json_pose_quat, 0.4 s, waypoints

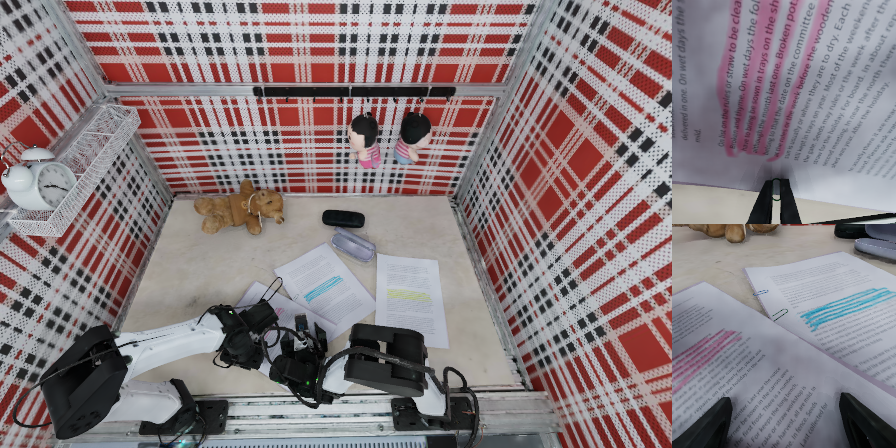R 211 30 16, 89 18 -42, 19 -98 -2, 79. L 128 164 19, -2 0 -100, -23 -97 0, 7. Camera -112 -52 899, 63 -2 -78, -2 -100 1
{"right": {"position": [0.211, 0.030, 0.016], "rotation": [0.062, -0.840, -0.075, -0.534], "gripper": 0.079}, "left": {"position": [0.128, 0.164, 0.019], "rotation": [0.001, -0.993, 0.118, 0.011], "gripper": 0.007}}

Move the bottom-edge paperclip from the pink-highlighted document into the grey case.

{"right": {"position": [0.207, 0.028, 0.001], "rotation": [0.056, -0.853, -0.094, -0.511], "gripper": 0.078}, "left": {"position": [0.100, 0.173, 0.022], "rotation": [0.015, -0.992, 0.114, 0.042], "gripper": 0.004}}
